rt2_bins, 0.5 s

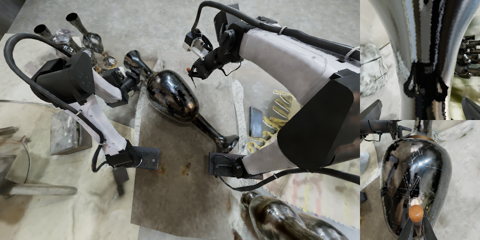R 362 -4 293, 11 63 -77, 84 -47 -27, 10. L 454 280 138, 86 -35 -38, 27 -32 91, 92. Camera 50 1 709, 25 6 -97, 8 -100 -4

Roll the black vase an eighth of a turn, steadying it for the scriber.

0 138 96 95 96 148 101 255 102 146 141 127 128 128 0
